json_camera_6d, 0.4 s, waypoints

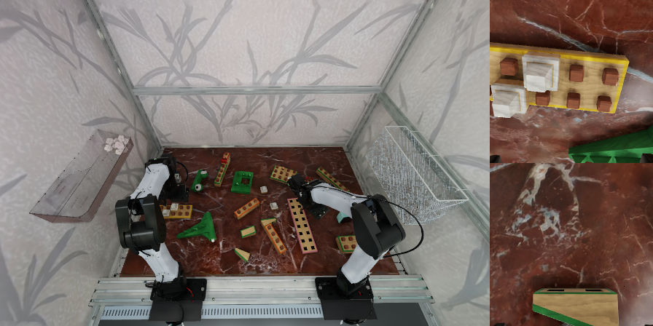R 324 193 910, 50 31 81, 50 66 -56, 84. L -301 175 873, -5 68 73, 99 -3 10, 83. Camera 886, -1 -64 -77
{"right": {"position": [0.324, 0.193, 0.910], "rotation": [0.705, -0.688, -0.171, 0.503, 0.655, -0.563], "gripper": 0.084}, "left": {"position": [-0.301, 0.175, 0.873], "rotation": [-0.091, -0.730, 0.678, 0.995, -0.033, 0.098], "gripper": 0.083}}

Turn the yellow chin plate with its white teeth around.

{"right": {"position": [0.324, 0.193, 0.910], "rotation": [0.704, -0.689, -0.173, 0.502, 0.656, -0.564], "gripper": 0.083}, "left": {"position": [-0.312, 0.169, 0.877], "rotation": [0.570, -0.632, 0.525, 0.820, 0.400, -0.409], "gripper": 0.084}}
